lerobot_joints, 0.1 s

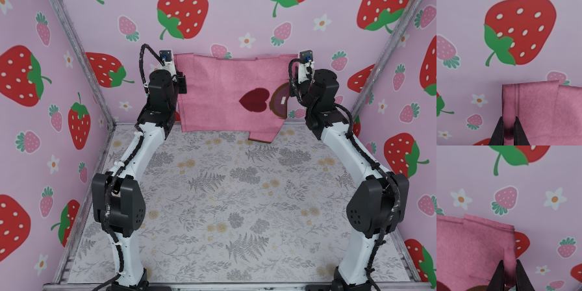R joints 12 110 105 6 8 -14, 596 -210 418, 100 5 1, 5 -97 24, 12. L joints -12 113 108 7 -12 0, 603 208 417, 100 -1 2, -1 -100 0, 11. Camera -127 62 909, 63 0 -77, -1 -100 0
{"right_j1.pos": 11.7, "right_j2.pos": 109.8, "right_j3.pos": 104.8, "right_j4.pos": 6.2, "right_j5.pos": 8.4, "right_j6.pos": -13.9, "right_grip.pos": 12, "left_j1.pos": -12.2, "left_j2.pos": 112.7, "left_j3.pos": 107.6, "left_j4.pos": 6.9, "left_j5.pos": -12.2, "left_j6.pos": 0.5, "left_grip.pos": 12}

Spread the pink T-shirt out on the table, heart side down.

{"right_j1.pos": 11.6, "right_j2.pos": 109.8, "right_j3.pos": 104.9, "right_j4.pos": 8.1, "right_j5.pos": 8.4, "right_j6.pos": -13.8, "right_grip.pos": 0, "left_j1.pos": -12.2, "left_j2.pos": 112.5, "left_j3.pos": 107.7, "left_j4.pos": 7.6, "left_j5.pos": -11.8, "left_j6.pos": 0.8, "left_grip.pos": 0}
